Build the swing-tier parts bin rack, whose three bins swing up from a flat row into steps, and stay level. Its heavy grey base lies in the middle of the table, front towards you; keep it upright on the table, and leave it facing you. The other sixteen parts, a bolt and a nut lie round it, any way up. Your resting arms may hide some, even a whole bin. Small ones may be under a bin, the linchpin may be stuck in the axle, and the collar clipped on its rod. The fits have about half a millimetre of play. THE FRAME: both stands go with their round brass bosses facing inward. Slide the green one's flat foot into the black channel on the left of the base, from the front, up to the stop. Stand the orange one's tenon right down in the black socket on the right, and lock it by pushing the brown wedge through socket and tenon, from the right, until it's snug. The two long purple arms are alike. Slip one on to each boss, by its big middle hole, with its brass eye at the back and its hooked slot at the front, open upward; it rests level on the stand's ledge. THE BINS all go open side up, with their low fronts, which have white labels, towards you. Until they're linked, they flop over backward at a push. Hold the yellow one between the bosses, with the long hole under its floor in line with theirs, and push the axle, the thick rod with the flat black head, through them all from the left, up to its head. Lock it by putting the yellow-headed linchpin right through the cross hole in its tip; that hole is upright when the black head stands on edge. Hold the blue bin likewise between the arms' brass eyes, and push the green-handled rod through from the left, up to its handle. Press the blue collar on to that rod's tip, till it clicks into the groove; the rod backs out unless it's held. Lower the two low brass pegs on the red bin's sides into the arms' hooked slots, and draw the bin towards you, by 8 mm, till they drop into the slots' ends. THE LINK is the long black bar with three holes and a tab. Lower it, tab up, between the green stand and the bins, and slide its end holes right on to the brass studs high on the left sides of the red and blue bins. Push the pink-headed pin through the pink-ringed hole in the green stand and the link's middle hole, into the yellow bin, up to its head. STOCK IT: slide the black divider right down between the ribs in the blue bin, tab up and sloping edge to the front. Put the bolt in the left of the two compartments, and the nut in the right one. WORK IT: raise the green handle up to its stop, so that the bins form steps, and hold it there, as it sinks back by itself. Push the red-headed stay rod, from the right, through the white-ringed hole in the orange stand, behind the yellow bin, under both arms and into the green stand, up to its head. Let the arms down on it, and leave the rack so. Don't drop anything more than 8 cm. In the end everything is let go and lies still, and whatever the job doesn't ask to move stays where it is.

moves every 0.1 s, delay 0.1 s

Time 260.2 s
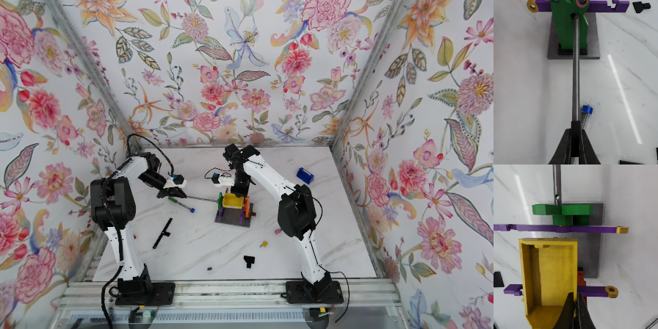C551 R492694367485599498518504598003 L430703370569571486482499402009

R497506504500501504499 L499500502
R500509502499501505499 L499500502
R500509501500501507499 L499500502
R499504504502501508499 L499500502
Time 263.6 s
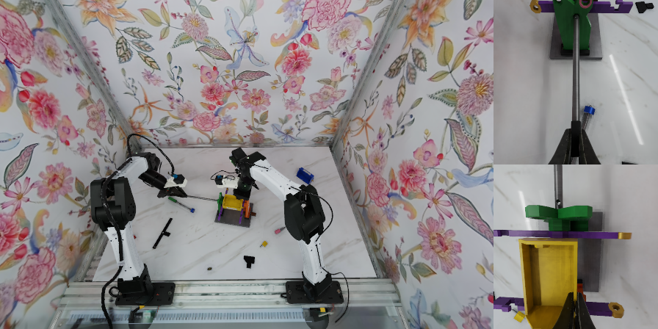C551 R491699367473596500518505598003 L430703370569572488483500402009

L505500498
L508500498
L507499499
L507499499
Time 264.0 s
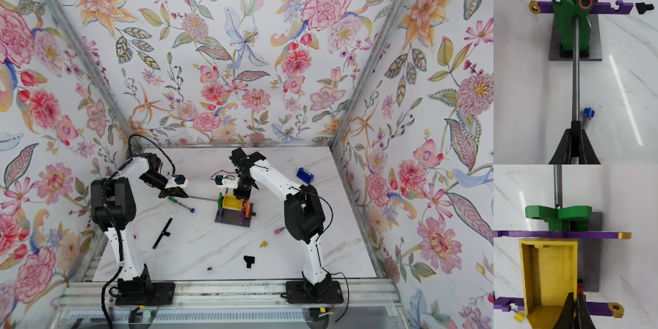C551 R491699367473596500518505598003 L432703370569572488483500402009

L508499499
L506499499
L507499499
L508499499
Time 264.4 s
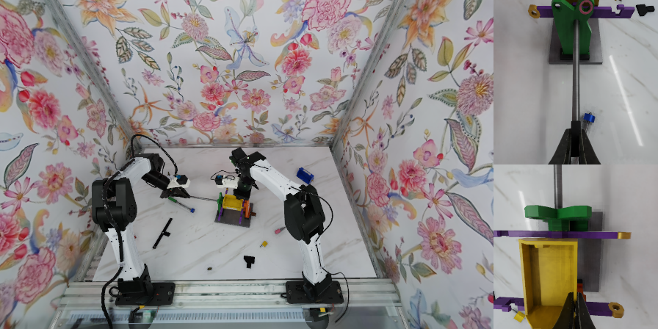C551 R491699367473596500518505598003 L434703370569572487482500402009

L507499499
L506499499
L504499500
L503500500
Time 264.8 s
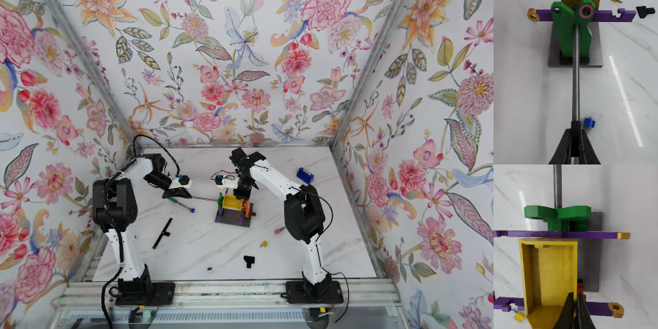C551 R491699367473596500518505598003 L436703369569572487482499402009

L504499500
L504499500
L505499500
L505499500
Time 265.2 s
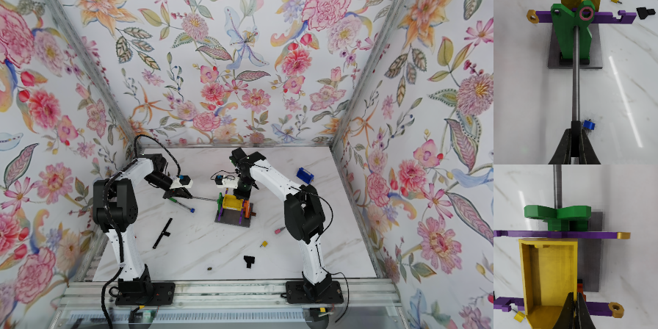C551 R491699367473596500518505598003 L437703369569572487483499402009

L504499500
L506499500
L508499499
L507499499
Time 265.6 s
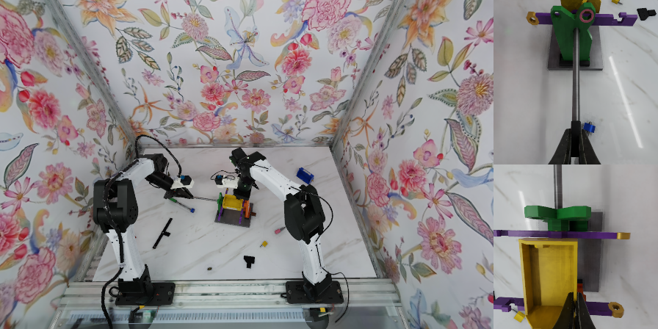C551 R491699367473596500518505598003 L438703369569572487483499401009

L509499499
L510499499
L507500499
L507499499
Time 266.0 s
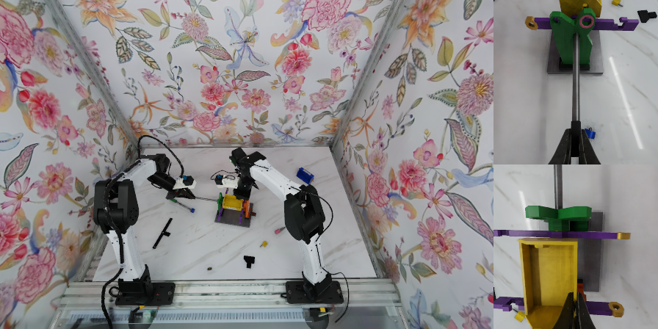C551 R491699367473596500518505598003 L440703368569572487483499402009

L508499499
L506499500
L504499500
L502500500
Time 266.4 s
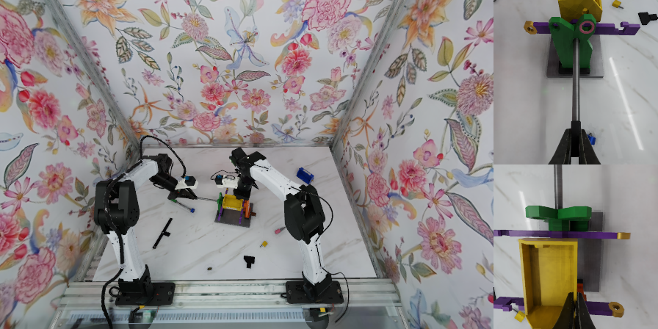C551 R491699367473596500518505598003 L442703368568572487483499402009

hold
hold
hold
hold
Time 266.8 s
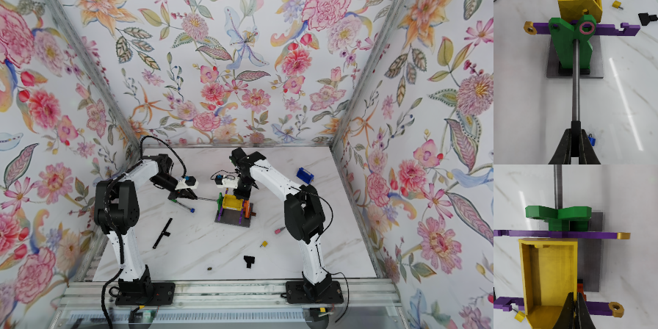C551 R491699367473596500518505598003 L442703368569572487483499401009

hold
R500500499
R500500499500500500514
R500500500500500500513
R501501500500500500511
R501501499
R501501498
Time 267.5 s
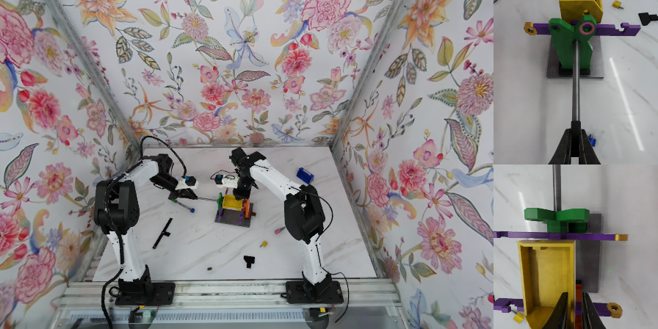C551 R491699367473596501518504598015 L442703368569572488483500402009

R502501497
R503494497
R504488497
R505482497
R506478497
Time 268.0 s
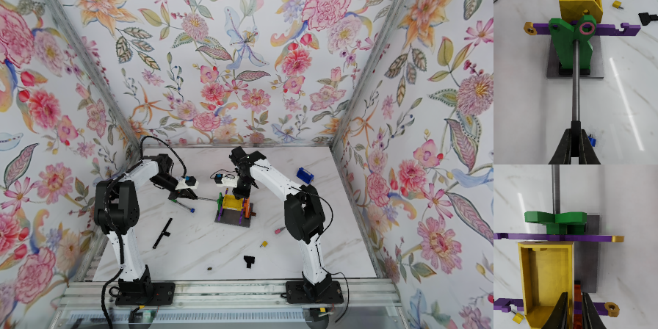C551 R490697368472596502518503598015 L442703368569572488483500402009

R508478495
R509479494497500498500
R509486494497500498500
R509494494496500498500
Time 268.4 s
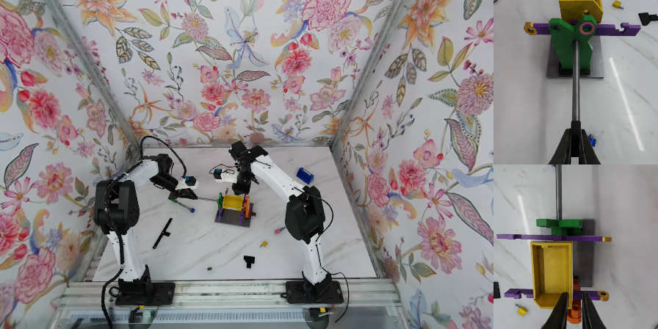C551 R490690369471596503518502598015 L442703368569572488483500402009

R508501493496500498500
R507502494496500498500
R506502495497500498500
R505501496497500498500
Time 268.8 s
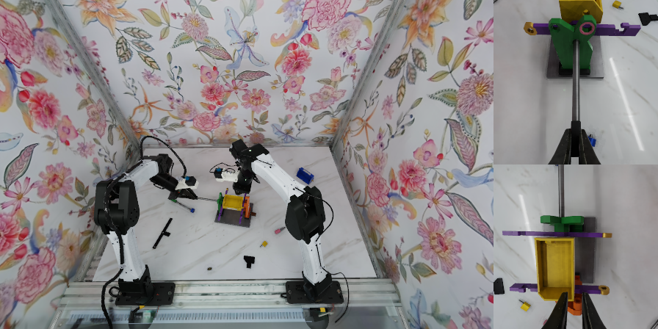C551 R491689368472596502518503598015 L442703368569572488483500402009

R505501496
R505501497
R504502497
R504502497
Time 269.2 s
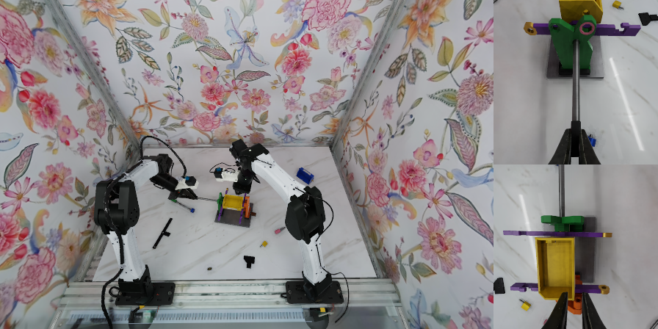C551 R491688368472596502518503598015 L442703368569572488483500402009

R504502497
R504502497
R504502497
R504502497
R504502497
R504502498
R503503499
R502503500
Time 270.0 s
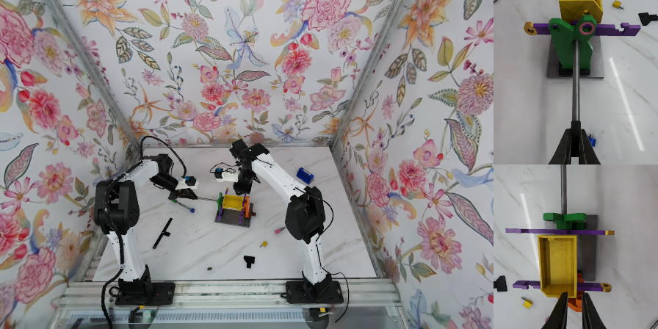C551 R492688367473596501518504598015 L442703368569572488483500402009

R501503500
R501503500
R501502500
R501503500
R501503500
R501502500
R501503500
R504492497497506500500
R507482493495513499500
R510483490492520499500
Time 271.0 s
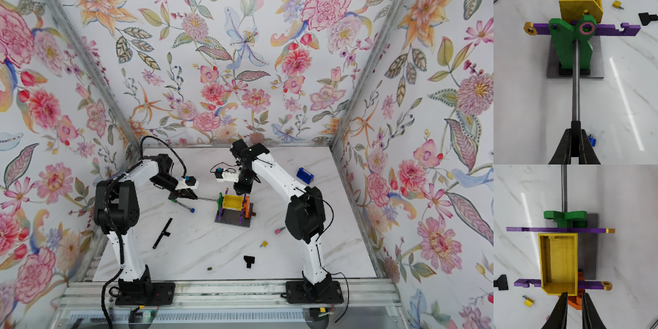C551 R493687367473596500520505598015 L442703368569572488483500402009

R512490486490525499500
R513497483489527498500
R514497481489528498500
R512494482490529499500
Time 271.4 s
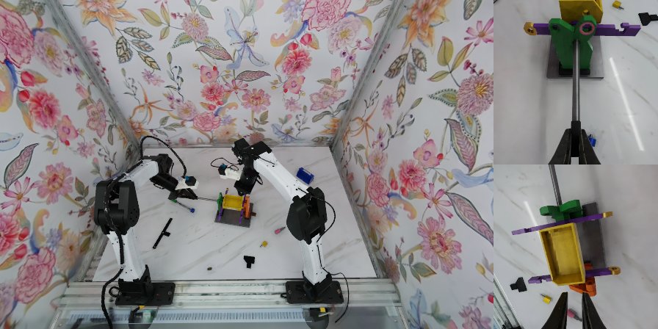C551 R496686364475597497540513591015 L442703368569572488483500402009

R512494483491529499500
R512495483491529499500
R512496483491529499500
R511497484491529499528
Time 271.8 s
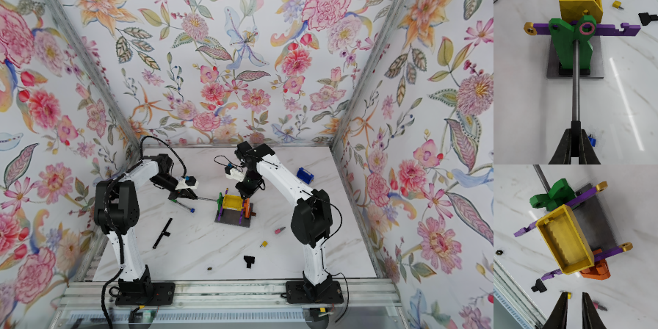C551 R499686360477597495559518578015 L442703368569572488483500402009

R511497484492530499528
R511497484492530498515
R511497485492530498500
R510498486493529498500
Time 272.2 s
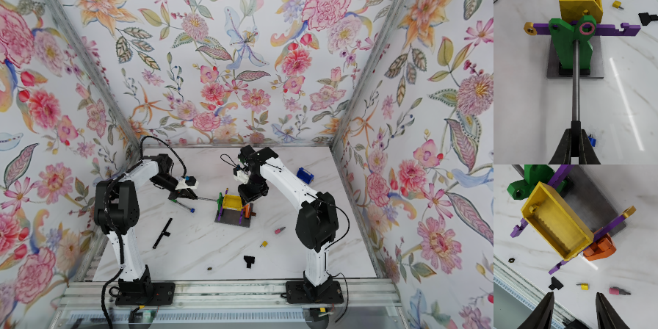C551 R503687354479597491580522555043 L442703368569572488483500402009

R511500485493529498500
R511505485493529498500
R510508486493530498500
R510512486493530498500
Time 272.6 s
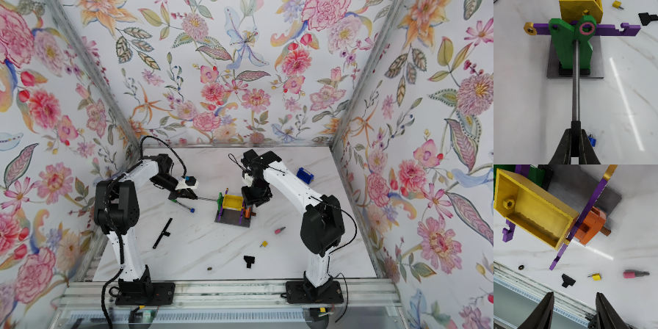C551 R507689349480597488593523530043 L442703368569572488483500402009

R509515487494530497500
R510516487495529497500
R510515487495529497500
R510515487495529497500
